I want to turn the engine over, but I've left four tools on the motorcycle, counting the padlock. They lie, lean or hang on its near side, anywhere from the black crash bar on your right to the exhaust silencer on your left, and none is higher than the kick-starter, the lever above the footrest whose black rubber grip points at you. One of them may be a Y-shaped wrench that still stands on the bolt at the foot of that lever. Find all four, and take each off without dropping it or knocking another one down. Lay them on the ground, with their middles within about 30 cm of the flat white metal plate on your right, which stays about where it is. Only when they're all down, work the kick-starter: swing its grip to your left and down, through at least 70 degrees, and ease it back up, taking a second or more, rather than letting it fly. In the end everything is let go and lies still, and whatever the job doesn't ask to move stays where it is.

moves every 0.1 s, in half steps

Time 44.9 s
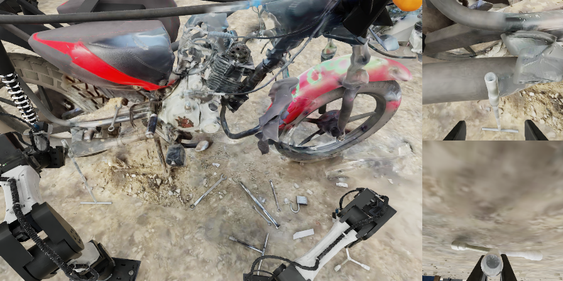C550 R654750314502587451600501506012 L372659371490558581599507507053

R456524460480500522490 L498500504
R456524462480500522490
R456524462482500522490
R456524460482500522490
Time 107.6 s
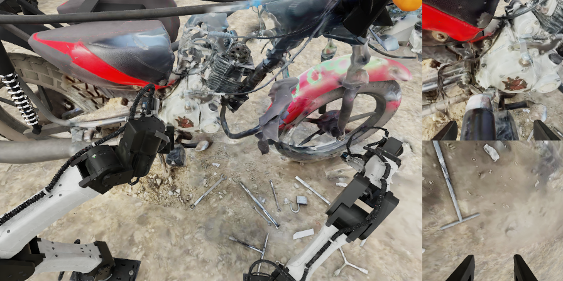C550 R663687359548585521569448551035 L468616363504532595600503495061

L477484494506492495467
L479484494506492495482
L484488496504494496500
L492496499
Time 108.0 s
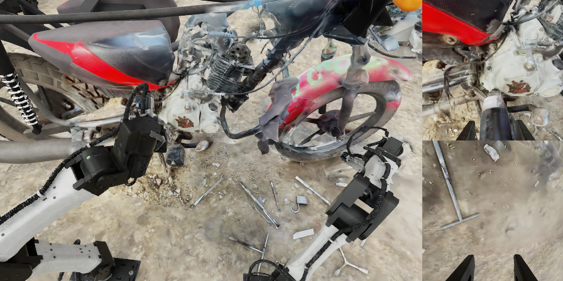C550 R663687359548585521569448551035 L465613362502529596600501498036

hold
L494502501500502500500
L490502501500506500500
L478502502500516500500
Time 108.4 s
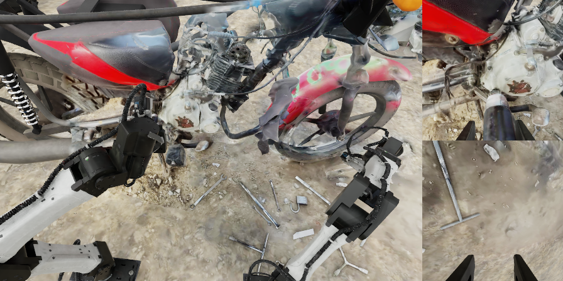C550 R663687359548585521569448551035 L464613362503529596600500497036

L472502505500528500500
L458504506501528492500
L452506505501526486500
L450514505500520476500
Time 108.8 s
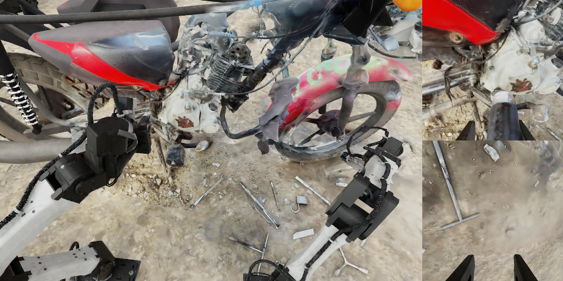C550 R663687359548585521569448551035 L457614362516528594599492485036

L442520504499512472500
L422528501497502470500
L416536502495496468500
L418542502495494466500
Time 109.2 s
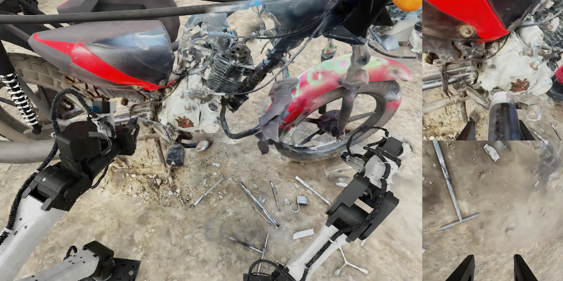C550 R663687359548585521569448551035 L447617362526525593595476480036

L424548503493496465500
L430552505492496463500
L436556506492498463500
L442562506492498461500
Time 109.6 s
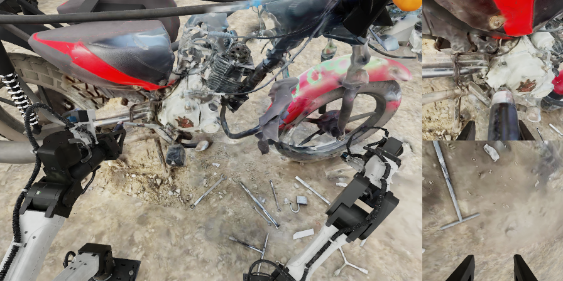C550 R663687359548585521569448551035 L437623362529521593590460481036

L444566507490500461500
L448572507490500459500
L453576509488500459500
L457582508488500459500
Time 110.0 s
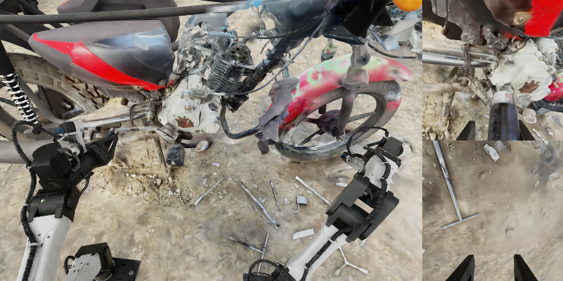C550 R663687359548585521569448551035 L429633363534515593579442481036

L459586508486500457500
L465592507486502457500
L469596507486502455500
L475600508484504455500
